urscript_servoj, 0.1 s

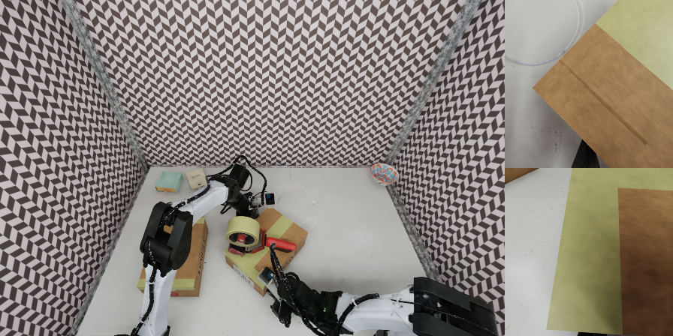R joints 66 83 24 14 9 8, 163 -10 36, 43 56 -70, 80 -60 1, 0. L joints -25 125 100 -47 25 59, 416 34 75, 7 -51 -85, -100 -5 -5, 0. Camera -91 28 856, 70 3 -72, 2 -100 -1
servoj([1.1455, 1.4529, 0.4266, 0.2455, 0.1631, 0.1398]) # right
rq_move(255) # right
servoj([-0.4352, 2.1796, 1.7486, -0.8124, 0.4440, 1.0301]) # left
rq_move(255) # left

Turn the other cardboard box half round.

servoj([1.2034, 1.5797, 0.5679, 0.3296, 0.3187, 0.2506]) # right
servoj([-0.5055, 2.3082, 1.9471, -0.9965, 0.4516, 1.1171]) # left
rq_move(253) # left
